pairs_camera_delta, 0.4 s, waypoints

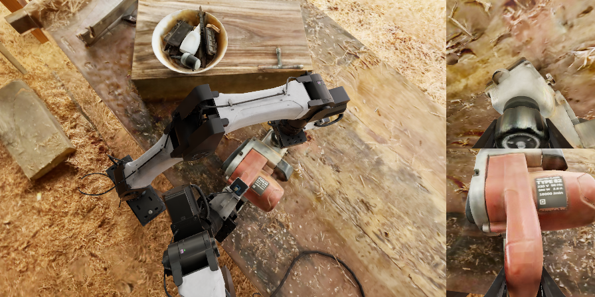R 9 139 614, 39 -18 90, 73 66 -18, 33. L 169 -33 716, -5 29 96, 26 93 -26, 50. Camera 748, 2 -30 -95

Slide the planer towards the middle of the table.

R: position x=+0 y=+0 z=+2 rotation rx=+0.3 ry=+0.4 rz=-0.1 grip=-10 | L: position x=-2 y=-3 z=-14 rotation rx=-0.3 ry=+0.4 rz=+0.0 grip=+24
